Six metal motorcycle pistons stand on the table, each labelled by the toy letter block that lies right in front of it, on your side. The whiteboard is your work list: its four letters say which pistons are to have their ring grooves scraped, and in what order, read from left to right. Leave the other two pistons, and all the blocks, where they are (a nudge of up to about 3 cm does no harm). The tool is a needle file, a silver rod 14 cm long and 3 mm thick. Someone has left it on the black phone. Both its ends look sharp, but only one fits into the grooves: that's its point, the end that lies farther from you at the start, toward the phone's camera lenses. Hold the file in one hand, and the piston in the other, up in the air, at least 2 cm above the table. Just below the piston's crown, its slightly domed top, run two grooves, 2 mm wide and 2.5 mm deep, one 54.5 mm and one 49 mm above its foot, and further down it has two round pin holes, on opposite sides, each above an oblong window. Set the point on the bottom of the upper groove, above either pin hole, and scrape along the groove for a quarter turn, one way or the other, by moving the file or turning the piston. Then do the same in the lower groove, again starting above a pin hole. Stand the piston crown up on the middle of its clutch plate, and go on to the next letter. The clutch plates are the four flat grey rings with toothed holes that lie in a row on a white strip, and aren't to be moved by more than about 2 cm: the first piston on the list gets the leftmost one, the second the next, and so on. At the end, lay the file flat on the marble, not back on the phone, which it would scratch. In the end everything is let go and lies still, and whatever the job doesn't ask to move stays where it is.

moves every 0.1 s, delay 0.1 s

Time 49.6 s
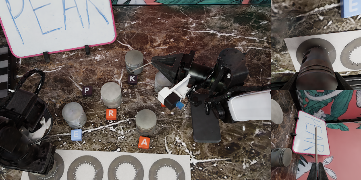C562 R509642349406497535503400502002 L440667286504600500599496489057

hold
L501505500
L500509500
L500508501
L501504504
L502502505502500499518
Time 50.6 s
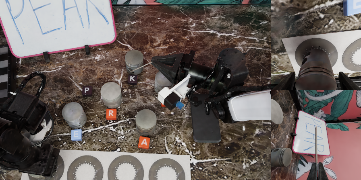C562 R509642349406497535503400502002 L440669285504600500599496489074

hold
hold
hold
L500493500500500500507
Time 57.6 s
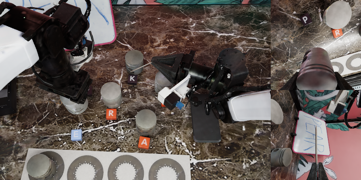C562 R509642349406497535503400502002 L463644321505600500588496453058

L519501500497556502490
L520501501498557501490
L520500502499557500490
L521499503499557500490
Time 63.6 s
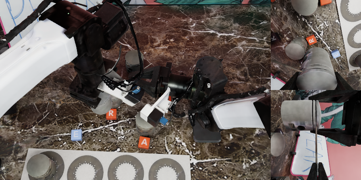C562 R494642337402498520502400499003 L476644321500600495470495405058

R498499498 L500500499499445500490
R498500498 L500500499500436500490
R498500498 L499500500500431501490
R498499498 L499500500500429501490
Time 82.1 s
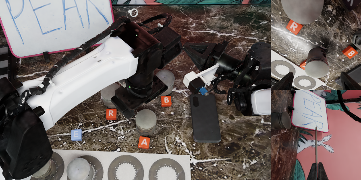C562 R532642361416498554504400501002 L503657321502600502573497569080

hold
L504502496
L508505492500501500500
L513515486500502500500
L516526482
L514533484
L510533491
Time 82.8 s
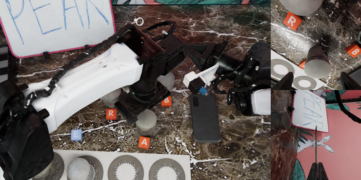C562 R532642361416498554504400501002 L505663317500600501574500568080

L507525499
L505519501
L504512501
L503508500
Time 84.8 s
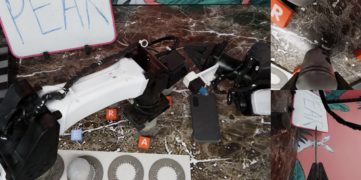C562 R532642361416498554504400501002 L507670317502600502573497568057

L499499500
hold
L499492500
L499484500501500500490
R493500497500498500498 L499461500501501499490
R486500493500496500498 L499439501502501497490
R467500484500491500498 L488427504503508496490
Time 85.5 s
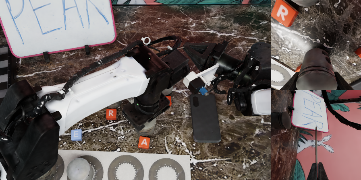C562 R532642361415498553504400501002 L507664317501600502574498567057

R448500474500486500498 L472427502502514497490
R434500463500482500498 L447444500500526500490
R431500458500481500498 L430455503500534500490
R441500459500483500498 L431468505500535499490
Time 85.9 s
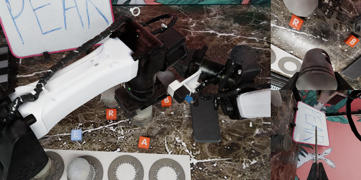C562 R512642351407498537503400502002 L498650318502600502585498552057

R451500463500486500498 L441478503500534499490
R468500474500490500498 L463484502501528498490
R479500482500494500498 L477487502502522497490
R490499491500497500498 L488486501503514496490
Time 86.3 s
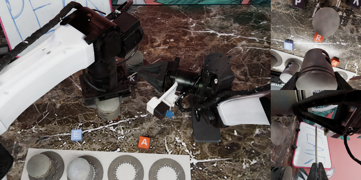C562 R498642341403498524503400503002 L482648319499600498596501527057

R494500495 L494485501504508496490
R497500497 L496484502504504496490
R497499497 L496484502504501495490
R497499497 L496484502504500496490
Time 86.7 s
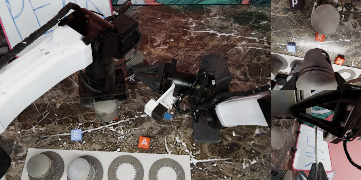C562 R497642340403498523503400503002 L482648318499600497598501520057

R497499497 L496484502504499496490
R497499498 L497486502504499496490
L499491501503500497490
L501497500
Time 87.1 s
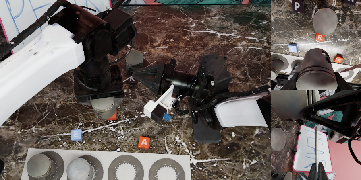C562 R496642339403498522503400503002 L480644319503600501598497520057

L502502500
L502503500
L502502501
L502502501
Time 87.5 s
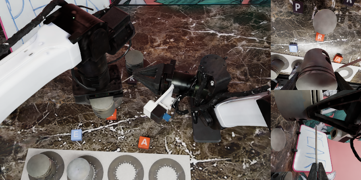C562 R497642340403498523503400503002 L480643319503600501598497520057

L502502500
L501502500
hold
hold
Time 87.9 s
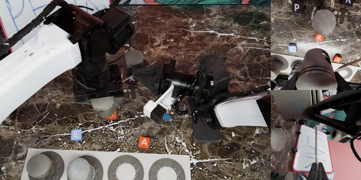C562 R497642340403498523503400503002 L481644319503600501598496520057

hold
R497499497498499501498 L499501501499503500490
R494499494496498501498 L498501502499507500490
R491499491496497501498 L498501502499506500490
R491499491497497501498 L498501502500504501490
R494498494495498501498
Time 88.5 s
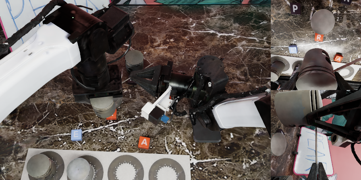C562 R494642338402498521503400505002 L480644319504600501599496515057

R497498496493498502498
R498498496494498502498 L500501502
R498498496496498502498 L500501502
R498498496503498500498 L500501502
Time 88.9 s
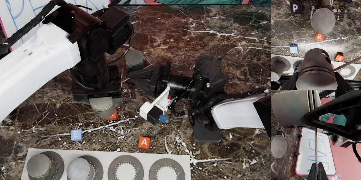C562 R494643338402498522504400509002 L480644319503600500599496514057

R498498496509498499498 L500501502
R498498496509498499498 L500501502
R498498496506498499498 L500501502
R499498497501498500498 L500501502
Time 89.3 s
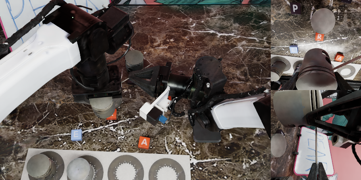C562 R494643338402498522503400504002 L480644319503600500599497514057

R500498498497498501498
R500498498497498501498
R500497498497498501498
R500497498
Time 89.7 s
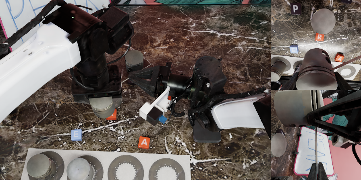C562 R494643338402499522502400505002 L480644319503600501599497514057

R500497498
R500496498
R500496497
R500496498
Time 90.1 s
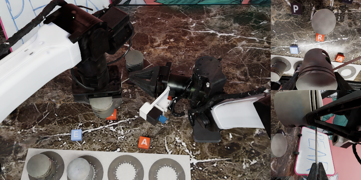C562 R494643338402499522503400506002 L480644319503600501599497514057

R500496498
R500496498
R500496498
R500497499
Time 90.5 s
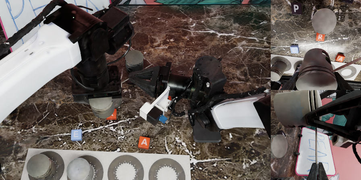C562 R494643337402499521503400508002 L480644319502600500599498514057

R500497499
R500497499
R500497499
R500497499
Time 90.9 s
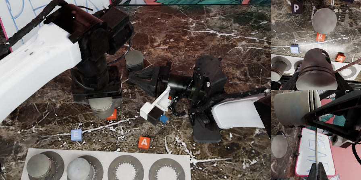C562 R494643337402499521503400507002 L480644319502600500599498514057

R500498499
R500498499
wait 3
R499499500
R498499499502501500498
R498499499 L501499500500512499490
L500499500500524499490
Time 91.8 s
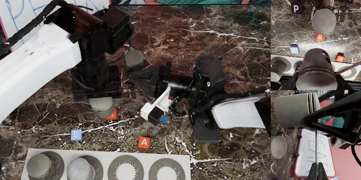C562 R494642337402498519503400507002 L480644319502600500599498513057

L501499500499543499490
R498500499 L501499499499557499490
L501499499499566499490
L501500499499570499490
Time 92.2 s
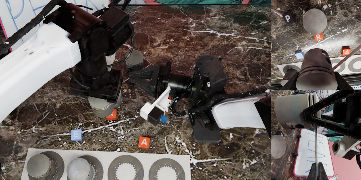C562 R494642337402498520503400505002 L479644319502600499595497468057

L502500498499573499490
L502500498499574499490
L503500498498575499490
L503500498498575499490
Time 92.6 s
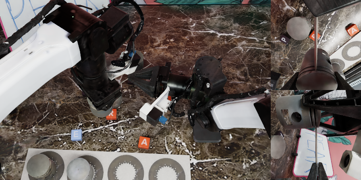C562 R493642337402498520503400504002 L478644319500600497552497415057

L504500498498567498490
L504500498498559498490
R502501501 L505500498498540498490
R503501502 L505500498498524497490
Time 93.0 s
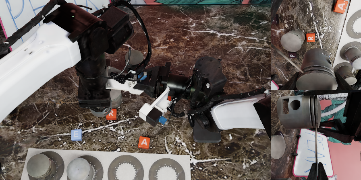C562 R493642337402498521503400504002 L477644319498600496497496400057

R503501502 L505500498498513497490
R503501502 L506500498498507497490
R503501503 L506501497498504497490
R503501503 L506500498499503497490
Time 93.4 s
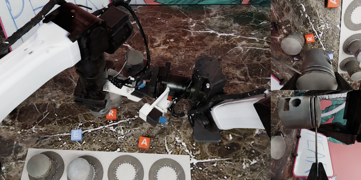C562 R493642337402498520503400505002 L476644319497600496487495401057

R502501503 L506500497499501497490
R502501502 L505501498499500497490
R501500502 L503501498
L502500499
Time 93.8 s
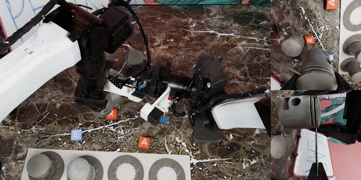C562 R494642337402498520503400505002 L478644318499600495486495401057

hold
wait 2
R506501508500503500498
R513501514500505500498
R513500513500505500498
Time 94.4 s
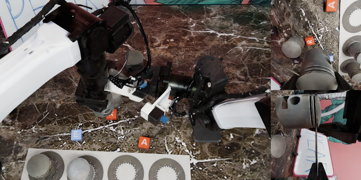C562 R495642338402498521503400505002 L479644319501600495486495401057

R509500510500504500498 L497501498
R505501506506502498498 L495501495498485502490
R503501504511502497498 L494501495498469502490
R503501504511502497498 L495500495497446502490
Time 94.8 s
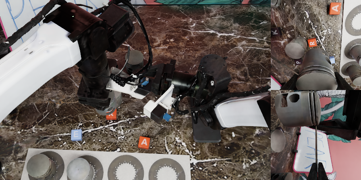C562 R496642339402498522503400502002 L480644320502600496496497400057

R503501505508502498498 L495500496498429502490
R503501505505502499498 L495499496498418502490
R503501504503502499498 L495499496498412501490
R503501505502502499498 L495499496498408501490
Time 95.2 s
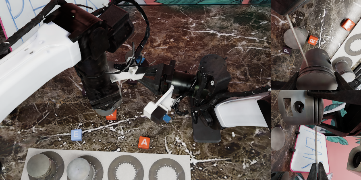C562 R496642339402498521501400497002 L480644319505600498562495421057

R503501505502502499498 L495499496498407501490
R501501503 L495499496498417502490
R499501501 L494499497498426502490
R497502499500500500498 L494499497499450503490
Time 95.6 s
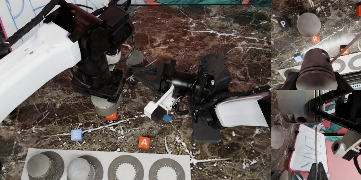C562 R497641340402498522501400495002 L481644320506600500599494491057

R496502497 L494499497499470503490
R497502498 L494499497499484503490
R497502499 L493499498499492503490
R497502498 L493499498499495503490
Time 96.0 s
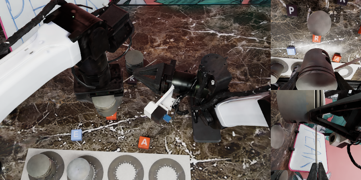C562 R497641340402498522501400495002 L482644320506600501599494515057

R497502498 L493499498500497504490
R497502498 L494499498500499503490
R497501498 L495499499500500503490
R497502498 L496499500
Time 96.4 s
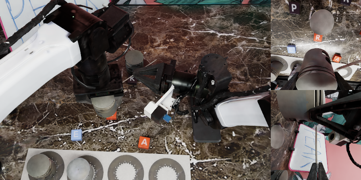C562 R497641340402498522501400494002 L481644319505600500598495518057

R498502499 L497499500
R499502499 L498499501
R500502500
R500503500
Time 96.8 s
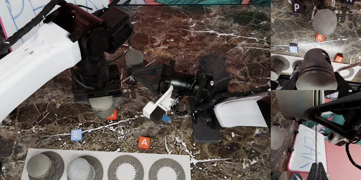C562 R496641340402498522501400494002 L480644319503600500598497518057

R500503499
R500503499
R497503496500499499498
R494503494501498499498
R492503492501497499498
R492503491501497499498
R495503494504498498498
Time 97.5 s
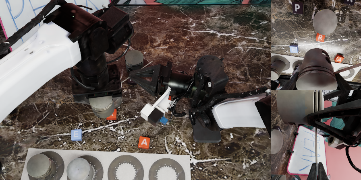C562 R494641338402497520501400493002 L479644319502600500598498518057

R497503495506498498498 L502499502
R498503496505498498498 L503499503
R498503496503498498498 L503500503
R498503496497498500498 L503500503
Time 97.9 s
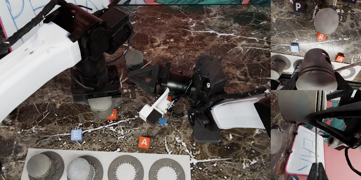C562 R494641338402498521500401489002 L479644319502600499598498518057

R498503496491498501498 L503500502
R498503496491498501498 L502500502
R498503496493498501498 L502500501
R499503497498498500498 L502500501
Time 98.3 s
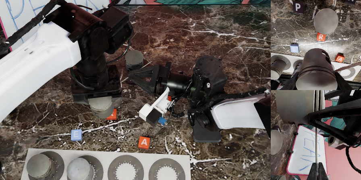C562 R494641338402497521501400494002 L479644319502600500598498518057

R500503497502498499498
R500503497502498499498
R500503497502498499498
R500503497
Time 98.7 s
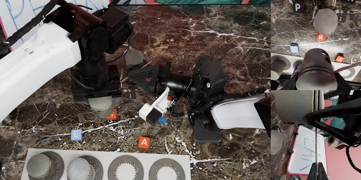C562 R494641338402497521501400494002 L479644319502600500598498518057

R500503497
R500503497
R500503497
R500503497
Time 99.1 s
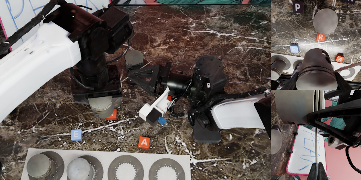C562 R494641338402497521501400492002 L479644319502600500598498518057

R500503497
R500503497
R500503497
R500503497
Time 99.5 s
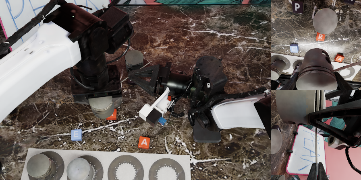C562 R494641338402497521501400492002 L480644319503600499598497518057

R500502497
R500501498
R499501498
R499501498
R499501498
R499501498
R499501498
R499501498
R499501498
R499501498
hold
R499501498503499499498
R498501497507499498498
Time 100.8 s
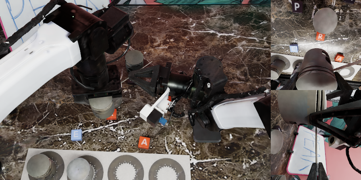C562 R494642337402498520501400492002 L480644319503600500598497518057

R498500499507500498498
R498500499505500498498
R498501499500500499498
R498501499497500500498
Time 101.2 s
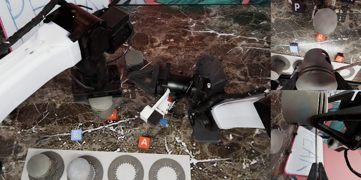C562 R494641338402498519500401487002 L480644319503600499598497518057

R499501500497500500498
R500501501
hold
hold
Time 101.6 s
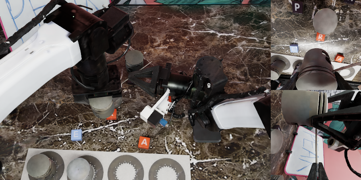C562 R494641337402498519500401489002 L480644319503600499598498518057

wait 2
R499501500
R498500499
R498500499 L500500501501510500490
R498500499 L500500501501521500490
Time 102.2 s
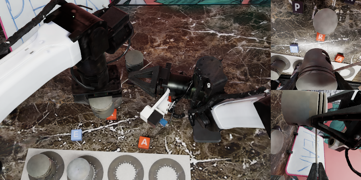C562 R494641337402498519500401490002 L480644319502600500599498517057

R498500499 L500500500500536499490
L501500500500548499490
L503500499499556498490
L504500497498560498490
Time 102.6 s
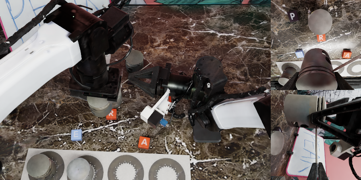C562 R494642337402498518500400491002 L478644320500600500598500479057

R499499502 L505500496497562497490
R499499503 L506500495497563497490
R500499505500503500498 L508500494496563496490
R501499506500504500498 L509500492495564496490
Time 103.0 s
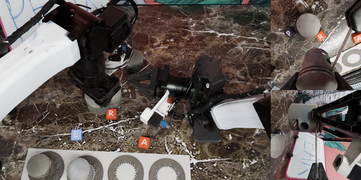C562 R493642335401498515500400491002 L476644321498600501571502429057

R502499506500504500498 L509500490494564496490
R503499507500504500498 L509500488493565497490
R504499508500504500498 L508500485492558497490
R504499508500504500498 L507500482491551497490
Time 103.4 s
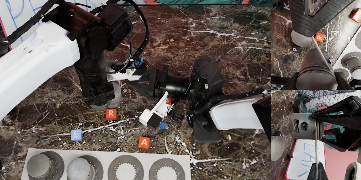C562 R492642335401498515500400491002 L477644324498600504520504402057

R505499509500504500498 L505500480490535498490
R506499510500504500498 L504500477489523498490
R506499509500504500498 L503501475488513498490
R505499507500503500498 L503501474488508498490
